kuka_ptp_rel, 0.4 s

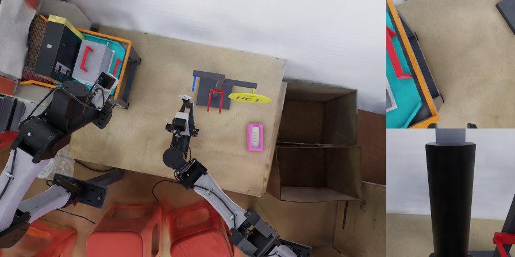R joints 63 137 100 31 58 0, 401 78 185, 99 9 -7, 9 -99 7, 20. L joints -16 82 86 -59 4 4, 348 293 260, 53 -21 -82, -37 -93 0, 23. Camera 290 26 1010, 6 2 -100, 28 -96 0

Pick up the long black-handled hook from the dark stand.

R: PTP_REL {A1 0.38, A2 0.07, A3 0.23, A4 -0.10, A5 0.43, A6 0.07}
R: GRIP(0.6)
L: GRIP(23.7)
